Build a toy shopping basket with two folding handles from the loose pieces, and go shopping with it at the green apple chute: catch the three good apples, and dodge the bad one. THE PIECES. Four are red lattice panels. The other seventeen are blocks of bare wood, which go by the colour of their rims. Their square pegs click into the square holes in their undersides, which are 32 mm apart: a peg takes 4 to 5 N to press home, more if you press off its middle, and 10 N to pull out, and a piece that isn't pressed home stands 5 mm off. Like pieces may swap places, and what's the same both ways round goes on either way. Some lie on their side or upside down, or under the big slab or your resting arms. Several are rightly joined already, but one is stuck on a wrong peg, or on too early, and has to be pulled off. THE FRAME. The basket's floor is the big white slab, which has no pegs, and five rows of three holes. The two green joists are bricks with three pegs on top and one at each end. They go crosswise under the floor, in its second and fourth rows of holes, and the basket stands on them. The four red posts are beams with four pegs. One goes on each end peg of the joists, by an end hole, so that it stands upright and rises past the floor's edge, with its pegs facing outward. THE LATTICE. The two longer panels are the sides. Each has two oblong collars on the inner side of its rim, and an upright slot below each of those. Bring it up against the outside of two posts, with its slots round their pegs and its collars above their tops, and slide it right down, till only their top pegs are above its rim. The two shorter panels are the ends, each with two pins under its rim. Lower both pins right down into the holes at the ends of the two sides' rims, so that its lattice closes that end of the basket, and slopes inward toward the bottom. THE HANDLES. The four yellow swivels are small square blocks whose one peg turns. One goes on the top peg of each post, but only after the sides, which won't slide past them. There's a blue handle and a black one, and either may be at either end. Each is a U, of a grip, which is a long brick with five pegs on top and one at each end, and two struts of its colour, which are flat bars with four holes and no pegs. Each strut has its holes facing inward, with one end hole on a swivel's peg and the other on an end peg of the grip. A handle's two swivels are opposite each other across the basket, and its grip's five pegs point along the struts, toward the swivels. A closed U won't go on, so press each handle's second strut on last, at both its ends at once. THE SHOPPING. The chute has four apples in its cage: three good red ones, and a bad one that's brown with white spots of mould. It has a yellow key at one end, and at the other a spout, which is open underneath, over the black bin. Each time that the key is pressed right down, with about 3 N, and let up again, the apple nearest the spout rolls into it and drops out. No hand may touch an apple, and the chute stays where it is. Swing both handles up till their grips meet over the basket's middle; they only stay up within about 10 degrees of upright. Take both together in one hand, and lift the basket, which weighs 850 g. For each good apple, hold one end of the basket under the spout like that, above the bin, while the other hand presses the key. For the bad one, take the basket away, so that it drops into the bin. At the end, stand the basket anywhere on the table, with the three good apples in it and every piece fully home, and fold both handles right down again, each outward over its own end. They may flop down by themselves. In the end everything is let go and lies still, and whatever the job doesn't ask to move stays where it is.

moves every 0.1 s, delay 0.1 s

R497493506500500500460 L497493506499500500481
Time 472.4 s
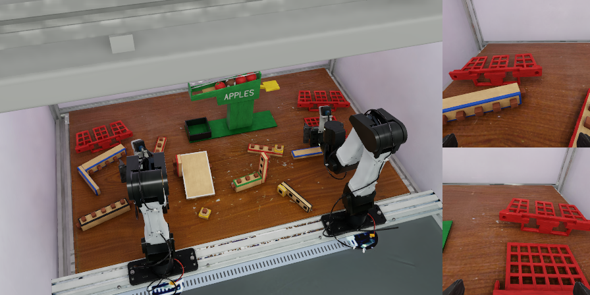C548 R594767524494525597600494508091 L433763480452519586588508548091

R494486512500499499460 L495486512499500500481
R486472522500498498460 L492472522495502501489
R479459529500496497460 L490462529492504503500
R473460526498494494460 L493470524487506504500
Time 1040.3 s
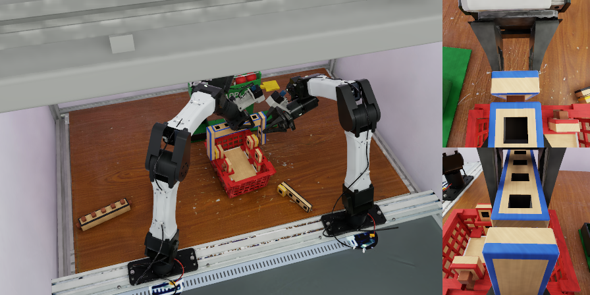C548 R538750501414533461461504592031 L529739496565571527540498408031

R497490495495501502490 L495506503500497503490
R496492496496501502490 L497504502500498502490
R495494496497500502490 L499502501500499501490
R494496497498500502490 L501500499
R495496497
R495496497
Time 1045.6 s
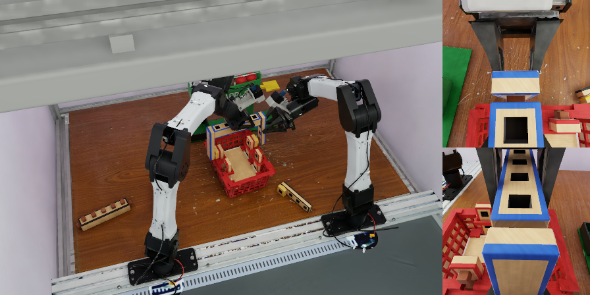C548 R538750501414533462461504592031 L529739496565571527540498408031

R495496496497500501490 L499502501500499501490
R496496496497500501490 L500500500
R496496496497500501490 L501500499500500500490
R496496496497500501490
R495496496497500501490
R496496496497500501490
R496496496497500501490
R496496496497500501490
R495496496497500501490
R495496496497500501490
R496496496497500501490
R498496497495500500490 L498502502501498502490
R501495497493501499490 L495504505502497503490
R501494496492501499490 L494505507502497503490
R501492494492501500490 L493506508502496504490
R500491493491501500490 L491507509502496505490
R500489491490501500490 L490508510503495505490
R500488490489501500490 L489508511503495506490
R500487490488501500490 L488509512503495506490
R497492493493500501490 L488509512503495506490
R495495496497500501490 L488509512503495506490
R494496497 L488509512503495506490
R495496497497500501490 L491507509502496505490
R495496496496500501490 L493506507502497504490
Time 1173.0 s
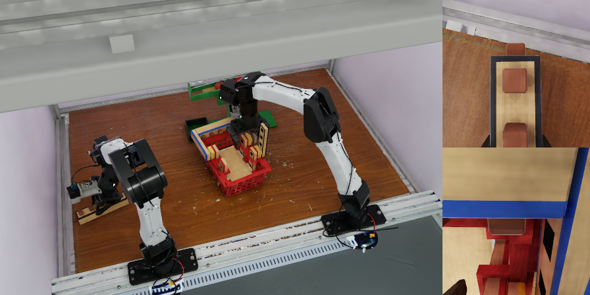C548 R529766500504600498590497544087 L408776435458586473448501585031

R501490499
R500493500
R500497500
hold
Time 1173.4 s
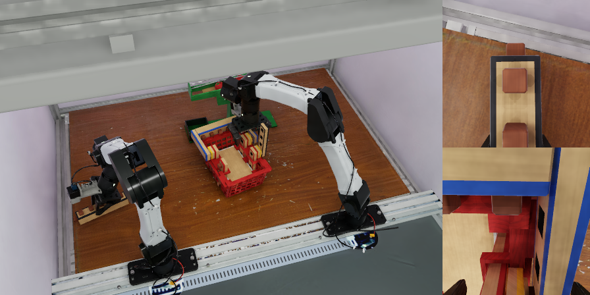C548 R529763500501600500590499544087 L408776435458586473448501585031

R500502500
R500502500
R500502500
R500502500
R500502500
R501502500
R501502500
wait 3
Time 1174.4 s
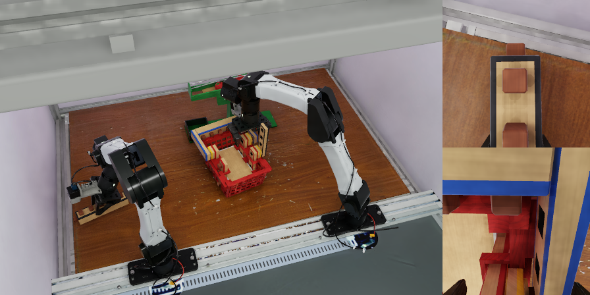C548 R529764500501600500590499544087 L408776435458586473448501585031

R500501500499500499494
R500500500499500500494
R500500500499500500488
R500500500499500500488
R500500500499500499488
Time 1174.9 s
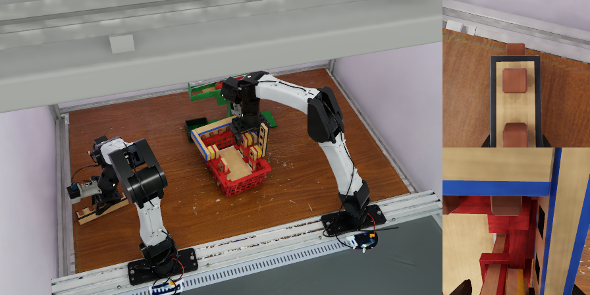C548 R529764500501600500590499544076 L408776435458586473448501585031

R500500500499500499488
R500500500499500500488
R499500501500500500488
R499500501500500500488
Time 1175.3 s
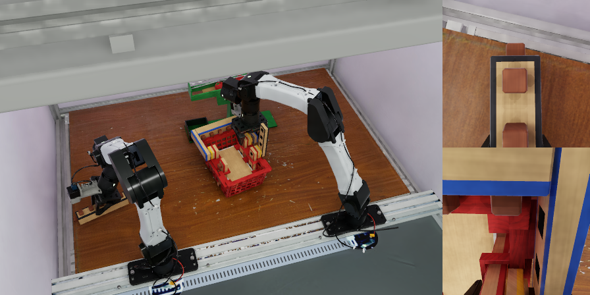C548 R529764500501600500590499544058 L408776435458586473448501585031

R500500500499500500488
R499500500499500500488
R500500500500500499488
R500500500500500499494
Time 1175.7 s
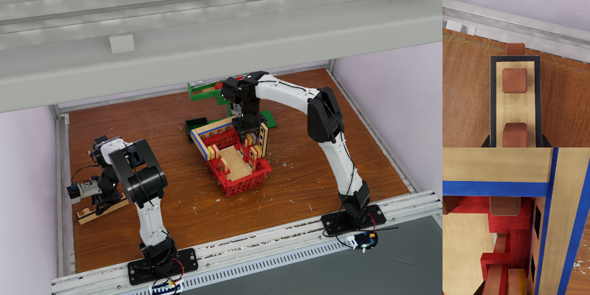C548 R529764500501600500590499544048 L408776435458586473448501585031

R500500501500500499494
R500500501500500500494
R500500501500500500504
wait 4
R500500500500500499530 L503495507502502499490
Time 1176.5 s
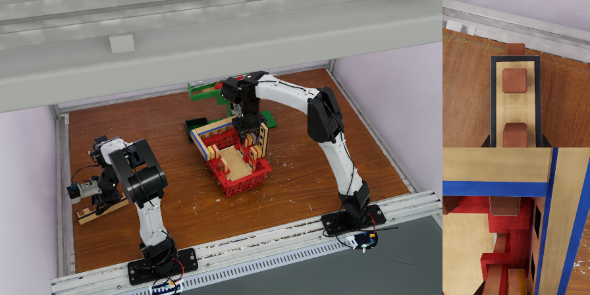C548 R529764500501600500590499544047 L408776435458586473448501585031

R500500500500500499530 L506491515503503498490
R500500500500500500519 L513484525507507497490
L520481533509510496490
L520485527508509495490
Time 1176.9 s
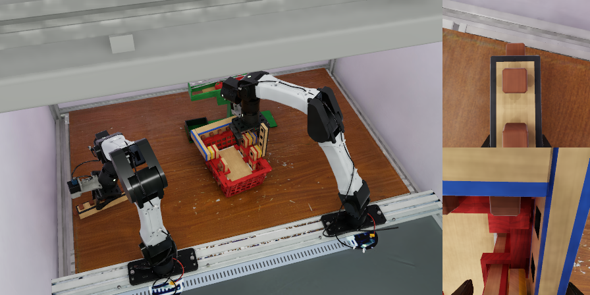C548 R529764500501600500590499544076 L409773440457587477451499587031

R500493500 L522482526510509494490
R500485500 L524480528512510493490
R499481501 L526479529512511493490
R496473504501500501500 L528478530513513493490
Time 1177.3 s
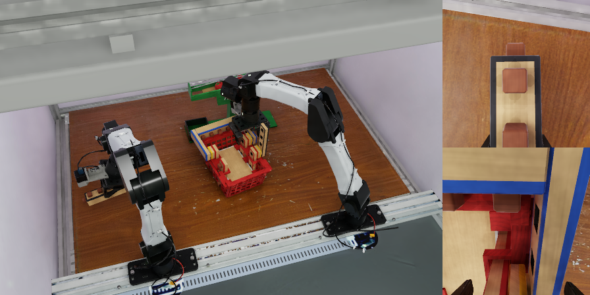C548 R529761500500600501590499544076 L415769449460591489460493591031

R494469505501500502500 L529479529512514493490
R493471506501500501500 L528481526511514493490
R490480512502500502500 L527481525511514493490
R488488519503500503500 L527481523511513493490
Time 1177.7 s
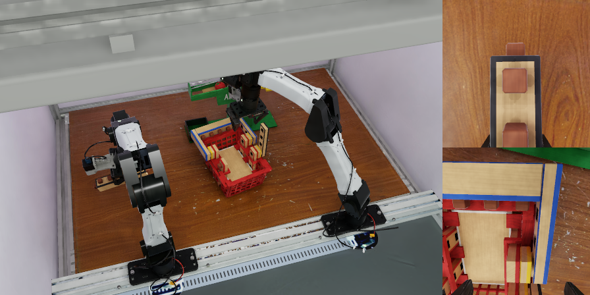C548 R524748503492599507590504544076 L422764457464593503471486595031

R484492525505500505500 L528480523512514493490
R488496523504500504500 L523482519511512495490
R490491526506499506500 L525480520511513494490
R490486529508499507500 L528479522512514494490
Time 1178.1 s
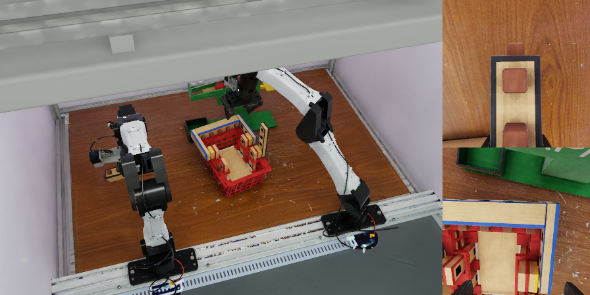C548 R519742509484598514590509543076 L429760462471595513480480596031

R488484531509499509500 L530477524513515494490
R492492522506499505500 L534474525514517493490
R495503512503499501500 L537471526516518493490
R496510506 L532474523514515494490
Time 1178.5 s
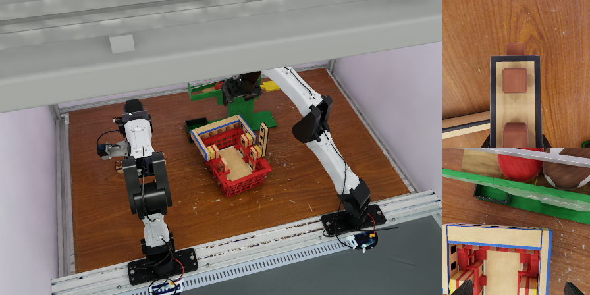C548 R517734516473593524589514544076 L437755467479595524491474596031

R495513504500498497500 L534473522515516493490
R495512504500499497500 L536471522516518493490
R495512504 L532473520515516494490
R494497499504499499495 L531472520515516494490
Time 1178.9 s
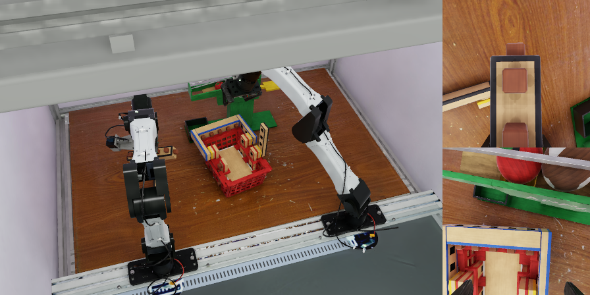C548 R517735516474594524589514544076 L446751471489593534503466594031

R493484492507499501495 L530472520515515494490
R491470486511498503500 L532471520516516494490
R492469487510499504500 L527474517514513495490
R493460484512498506500 L528472517515514495490
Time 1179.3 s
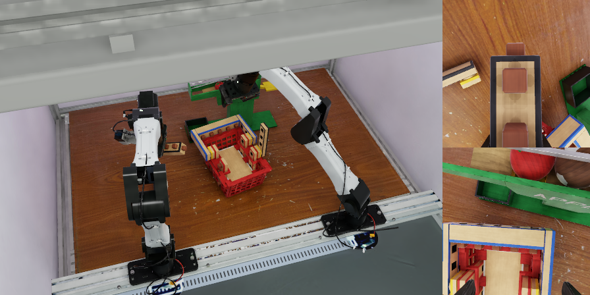C548 R515733514474593527588511547073 L454747474498591541512459591031

R495455482513497507500 L531470517516515495490
R494453478514496507500 L535468517517516494490
R492453473514493507500 L538465516518517494490
R492456472514491506500 L539463516519518493490
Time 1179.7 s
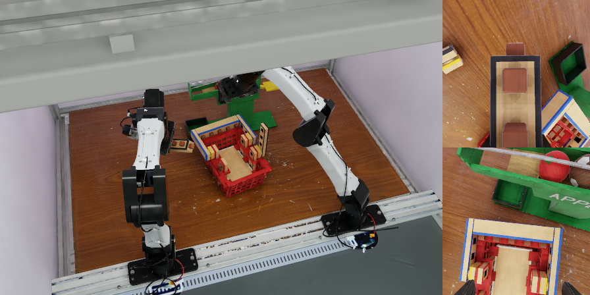C548 R512722507468588535585510552073 L462743476506588547521453586031

R494459474514491506500 L538464516518518493490
R495461473515489505500 L540464515519518493490
R495462472515487505500 L542464514519519493490
R496467476514488504500 L538466512518517493490
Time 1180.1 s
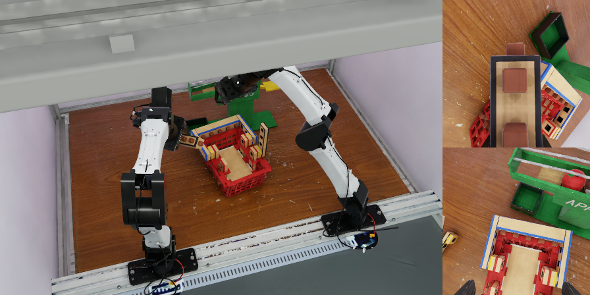C548 R508712497460582540578508562073 L472738477518583552530445578031

R496466474514486503500 L536467511517516493490
R499475484511490502500 L525472511515511494490
R501483492508494501500 L519475510513509495490
R503489499505497501500 L512477509512506496490
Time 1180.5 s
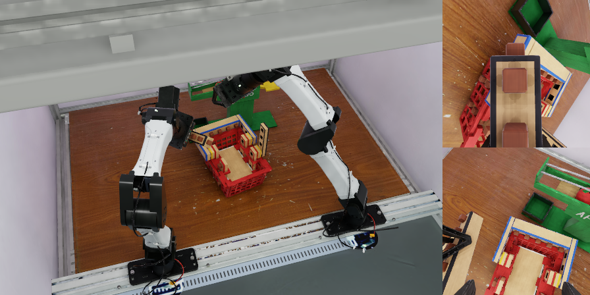C548 R506704489452577542570503572073 L479735478527579555535439571031

R503492502504499501500 L510478508511505497490
R503492502503500501500 L509478508511505497490
R503492501503500501500 L509478508511505497490
R503492501503500501500 L509479508511505497490
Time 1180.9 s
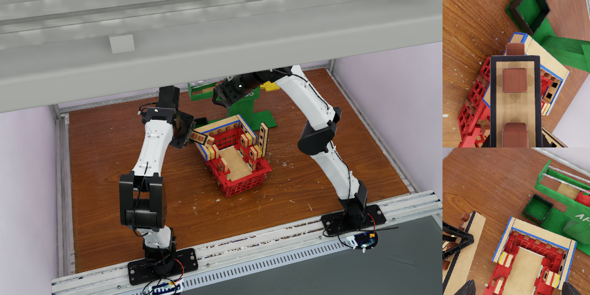C548 R506704489452577543569502573073 L480734479528579555536438570031

R503493502 L509478508511504497490
R502493502 L509479508511504497490
R502494501 L509479507510504497490
R502494502 L509479507510504497490
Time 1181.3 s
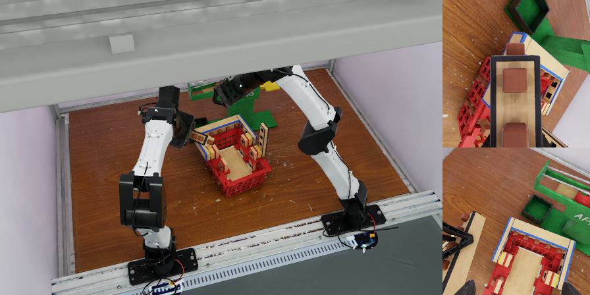C548 R506704489452577543569502573073 L480734479528578555536438570031

R501492502503500502500 L509479507510504497490
R501493502503499502500 L509479507510504497490
R501494502 L509479507510504497490
R501495502 L508480507510504498490
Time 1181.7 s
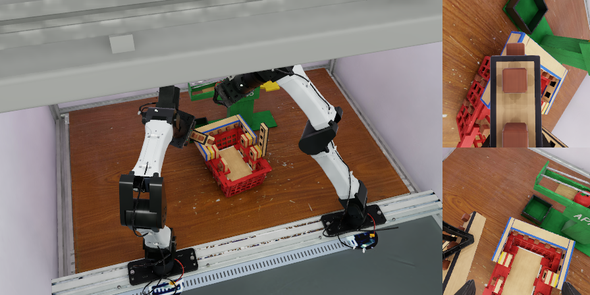C548 R507703489452576543569502573073 L480733479529577556536437569031

R500496501 L505485506507503498490
R500496501 L503492504504502499490
R500496501 L502497503
R500497502 L500499502
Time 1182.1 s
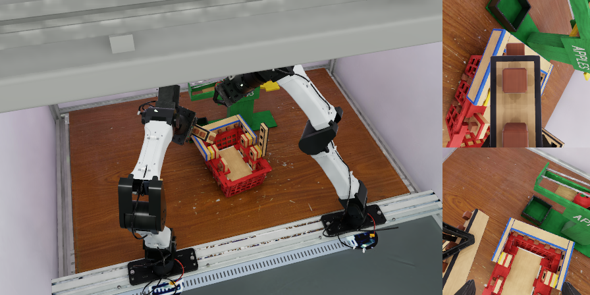C548 R507702489452576544568502573073 L482729480532573560536432564031

R500497502
R500497502 L500499502
R500498502 L500499502
R500498501 L500500502
R500498501
R500499501
R500499502
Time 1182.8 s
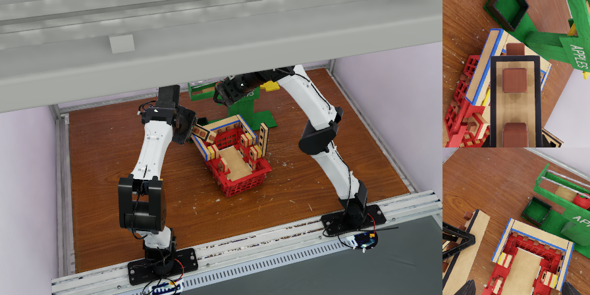C548 R507702489451575544568502573073 L482729480532573561537431563031

R500499502
R503497499499503502500 L503500501502501499490
R506496497498505503500 L507500501503502499490
R510493492494509504500 L510500501504503498490
R509493493495509504500 L508502499502503498490
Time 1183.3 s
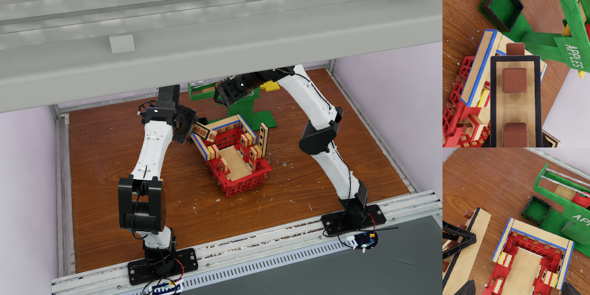C548 R507702489452576544569502572073 L483728481534571562537429560031

R506492494497506504500 L505504499
R501494497499504504500 L503505499
R498498499499503503500 L502506498
R497499500 L501506498
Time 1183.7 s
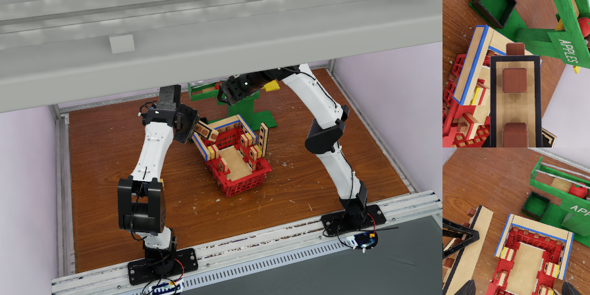C548 R510700487452576544573506568073 L484727481536569563537427558031

R497499500 L501507498
R497499500 L501507498
R497499500 L501507498
R497499500 L501507498
R497500500 L501507498
R497500500 L501506498
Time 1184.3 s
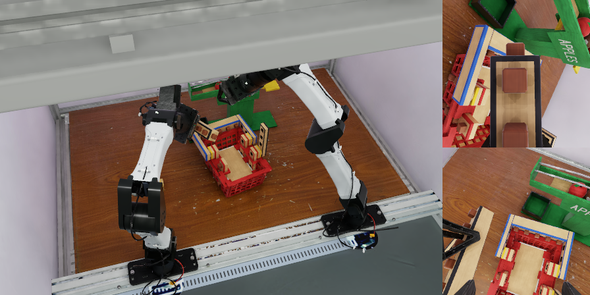C548 R510700487452576544573507568073 L485727481536569563537427558031

R497500500 L501504498
R497502500 L501502499
R497502500
R497502500
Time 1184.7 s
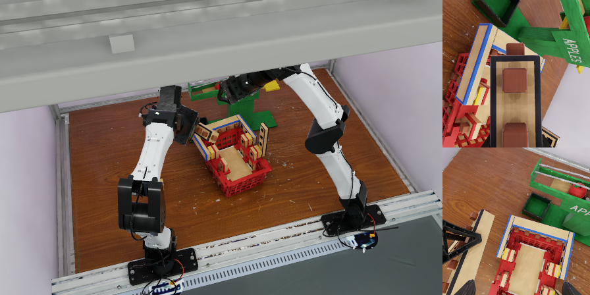C548 R510700487452576544574508567073 L485728481536569562537428559031

R497502500
R497502500
R497502500
R497502500
R498502501
R498503501
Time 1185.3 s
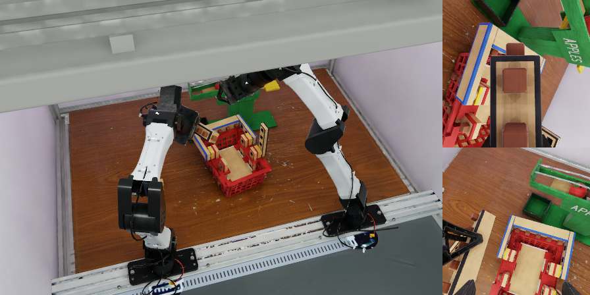C548 R510699487451575544574508567073 L485728481536569562537428559031

R498502501
R498503501
R498503501
R498503501
R498503501
R498502501
R497500502502499500500
R495497503503498501500
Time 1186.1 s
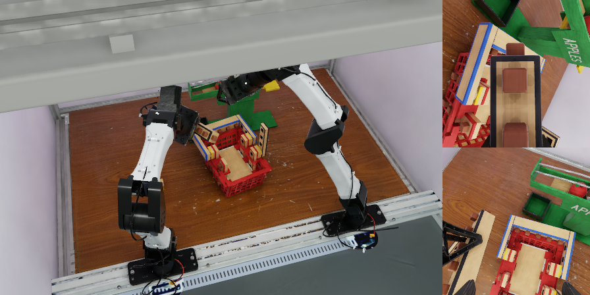C548 R510700487452576544574508567073 L485728481536569562537428559031

R493493504505497502500
R492490505507496502500
R489486507510495503500
R487484509512494504500
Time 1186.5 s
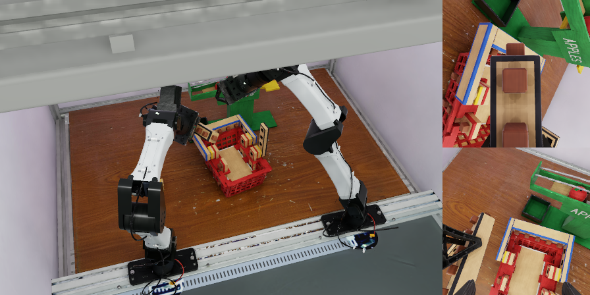C548 R508700488451574546573506568072 L485728481536569562537428559031

R486482510514493505500
R486482511516493505500
R488484510517493504500
R489484509518492504500
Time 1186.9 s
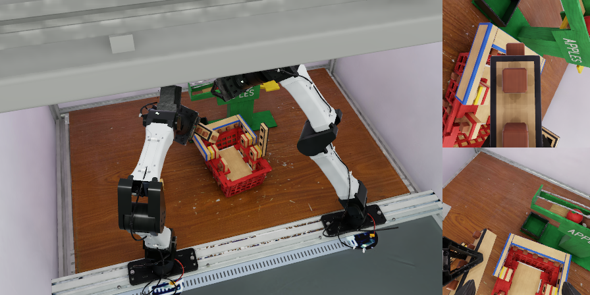C548 R505696490446567551570501572073 L485728481536569562537428559031

R490482509520492506500
R492483510522492507500
R494484509524493509500
R497486509526493510500
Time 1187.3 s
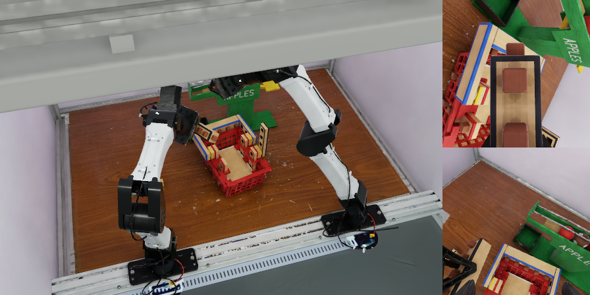C548 R503693492444561556566491575072 L485728481536569562537428559031

R501490507528493512500
R505491507532493513500
R511495505535493515500
R518502503535493516500
